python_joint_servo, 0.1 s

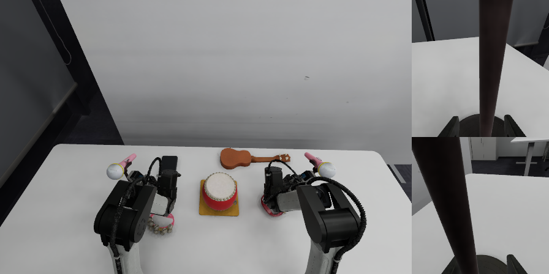R joints 9 115 47 27 73 43, 391 -351 83, 36 -91 -19, -93 -35 -6, 44. L joints -10 112 41 31 -76 -42, 367 349 85, 35 92 -16, 93 -35 4, 44. Camera -50 38 840, 67 2 -74, 3 -100 0
right.servo_j([0.153, 2.001, 0.819, 0.468, 1.283, 0.758])
right.gripper.move(0.044)
left.servo_j([-0.173, 1.961, 0.719, 0.538, -1.324, -0.728])
left.gripper.move(0.044)

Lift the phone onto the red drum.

right.servo_j([0.160, 1.995, 0.822, 0.470, 1.295, 0.741])
right.gripper.move(0.045)
left.servo_j([-0.181, 1.961, 0.736, 0.498, -1.345, -0.744])
left.gripper.move(0.045)
